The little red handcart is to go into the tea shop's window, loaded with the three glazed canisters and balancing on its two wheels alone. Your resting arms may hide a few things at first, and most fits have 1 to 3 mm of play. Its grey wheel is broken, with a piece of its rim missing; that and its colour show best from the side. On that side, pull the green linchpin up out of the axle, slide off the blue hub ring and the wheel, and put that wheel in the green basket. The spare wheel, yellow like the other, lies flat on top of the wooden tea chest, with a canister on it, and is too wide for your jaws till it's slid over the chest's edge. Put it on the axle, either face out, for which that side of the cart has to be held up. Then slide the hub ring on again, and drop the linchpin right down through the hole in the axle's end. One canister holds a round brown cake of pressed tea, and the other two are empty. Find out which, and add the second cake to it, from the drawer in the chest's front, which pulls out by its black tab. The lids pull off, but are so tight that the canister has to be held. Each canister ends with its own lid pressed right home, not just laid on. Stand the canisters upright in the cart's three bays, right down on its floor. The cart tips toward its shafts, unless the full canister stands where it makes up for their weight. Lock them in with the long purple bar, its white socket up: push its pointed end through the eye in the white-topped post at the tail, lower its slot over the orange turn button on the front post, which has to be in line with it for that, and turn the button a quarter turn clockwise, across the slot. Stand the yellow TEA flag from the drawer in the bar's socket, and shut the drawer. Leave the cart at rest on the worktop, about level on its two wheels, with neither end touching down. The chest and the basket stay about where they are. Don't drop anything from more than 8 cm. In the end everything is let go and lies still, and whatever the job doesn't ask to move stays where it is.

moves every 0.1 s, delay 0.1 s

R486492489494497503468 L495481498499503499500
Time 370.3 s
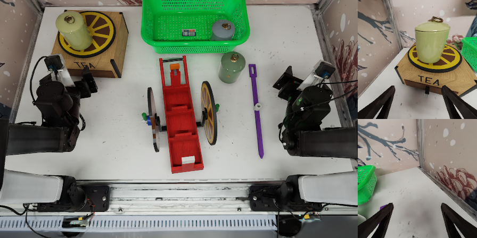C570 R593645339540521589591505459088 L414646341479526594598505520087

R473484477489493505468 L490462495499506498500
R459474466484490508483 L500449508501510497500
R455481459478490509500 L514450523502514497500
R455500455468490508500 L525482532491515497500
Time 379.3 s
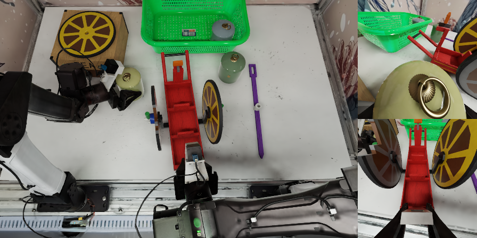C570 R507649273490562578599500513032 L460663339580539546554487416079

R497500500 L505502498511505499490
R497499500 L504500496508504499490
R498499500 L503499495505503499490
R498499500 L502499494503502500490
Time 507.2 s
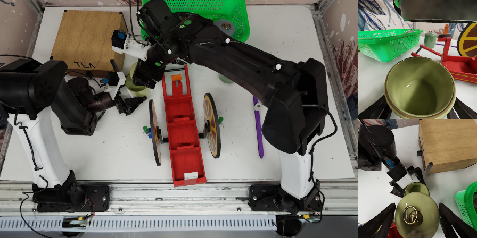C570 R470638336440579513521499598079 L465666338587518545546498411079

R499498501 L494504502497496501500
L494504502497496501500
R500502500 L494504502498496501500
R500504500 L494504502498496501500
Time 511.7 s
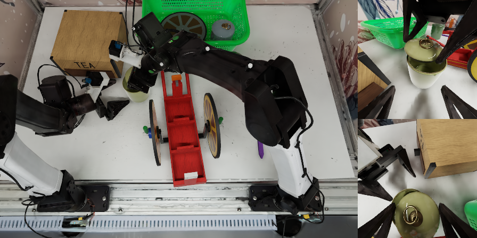C570 R464651340438577515521498598079 L450663333579535551555496417086

R512534484493501489490 L498493488500507501500
R519544480490501485490 L503489496504506499500
R525555475488501481490 L503484503507505498500
R532565471485501478490 L502481506509504498500
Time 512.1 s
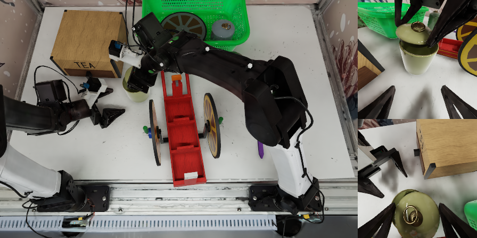C570 R463651340438577515521498598079 L446666326578545544553490416086

R538575467483502474490 L502479508510504498500
R542582463481502472490 L501480509510503498500
R547590460479502469490 L500484508508502499500
R547589459478502469490 L500491505505501499500
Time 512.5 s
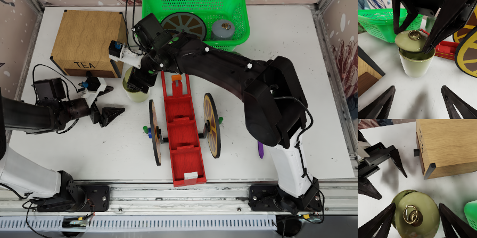C570 R463651340437576516521497598079 L447663327580541543550493414086

R547589460478502469490 L499496503
R547589460478502469490 L499498502
R547589459478502469490
R547589459479502469490
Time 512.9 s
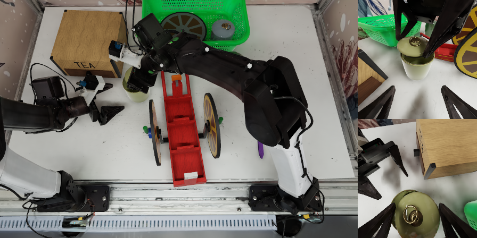C570 R463651340437576516521497598079 L447661328581539544549495413086

R547589459478502469490
R547589460478502469490
R547589459478502469490
R547588459478502469490
R547589459478502469490
R547589459478502469490
R547589459478502469490
R539574466482501474490
R531559473485501479490
R523545480488501483490
R516531487492500488490
R510520492494500492490
R505510497497500495490
R505503497497500495490
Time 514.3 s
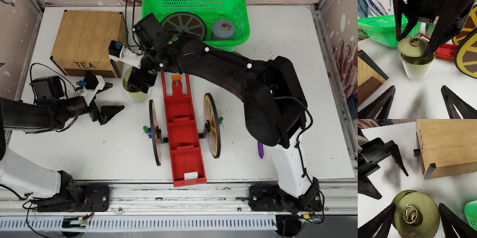C570 R463651340438576516521497598079 L447661328581539544549496413086

R506497498497500496490
R508490497498500496490
R510483497498500497490
R509484498
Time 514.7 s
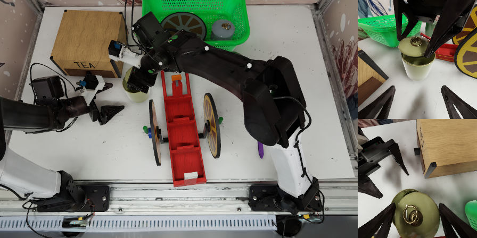C570 R464651340439578514521499598079 L447661328581539544549496413086

R508484499
R506484500
R505484500
R505484500
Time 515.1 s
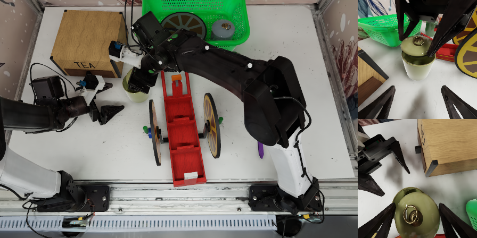C570 R464651339440579513521500598079 L447661328581539544550496413086

R505484500
R504484501
R501484501
R500485503503500502490
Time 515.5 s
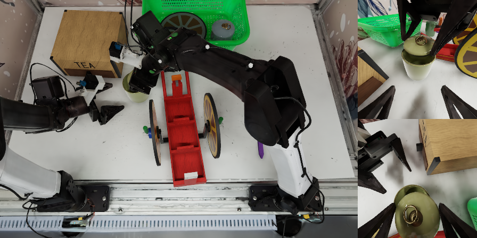C570 R466651338442581511521501598079 L447661328581539544550496413086

R498485504503500503490
R497486505504500503490
R497490505503500503490
R498495503
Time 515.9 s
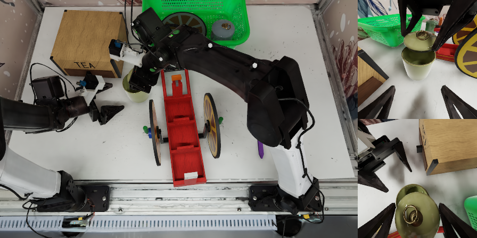C570 R466648338441580512520500598079 L447661328581539544550496413086

R498499502
R498501502
R498501501
R499502500
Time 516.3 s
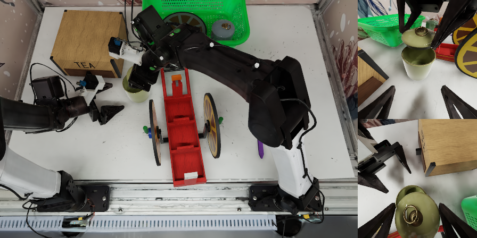C570 R466647339440579513520499598079 L447661328581539544550496413086

R500503500
R500503499
R500503499
R501504499
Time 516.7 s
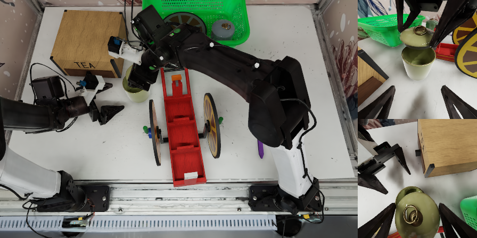C570 R465646339440578514520499598079 L447661328581539544550496413086

R501504498
R501503499
R501504499
R501503499
R501503499
R501503499
R496505495
R492507492499500498490
R489509490
R487510490
R488513491
R491515494
R494516498
R497516499499502498490
